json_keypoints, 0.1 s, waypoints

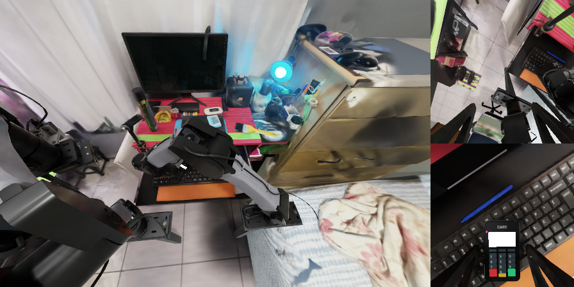R 240 121 -63, 41 -25 -88, -56 -83 -2, 79. L 119 350 207, 15 8 -99, 50 -87 0, 92. Camera -85 2 570, 60 -8 -79, -9 -100 4
{"right": {"points": [190.8, 151.4, 42.0, 267.5, 162.1, -62.2, 211.8, 80.2, -64.5]}, "left": {"points": [100.6, 340.4, 324.8, 146.5, 301.9, 206.7, 90.7, 399.0, 206.5]}}

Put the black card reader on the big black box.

{"right": {"points": [191.3, 150.3, 40.0, 266.9, 163.0, -64.9, 212.6, 79.5, -66.8]}, "left": {"points": [101.8, 341.9, 325.4, 147.3, 302.7, 207.4, 91.5, 399.8, 206.8]}}
